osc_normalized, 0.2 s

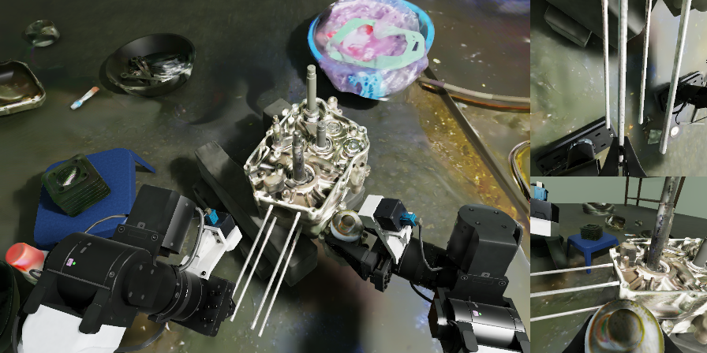R 240 -66 249, 50 85 -17, 87 -49 6, 47. L 125 98 221, 12 -38 -92, -33 -88 33, 5. Camera -15 -7 738, 58 10 -81, 6 -99 -8

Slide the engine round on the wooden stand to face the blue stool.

[-0.002, 0.010, 0.000, -0.010, -0.004, -0.009, 0.97, -0.001, 0.009, -0.004, 0.012, -0.001, -0.005, 1.00]
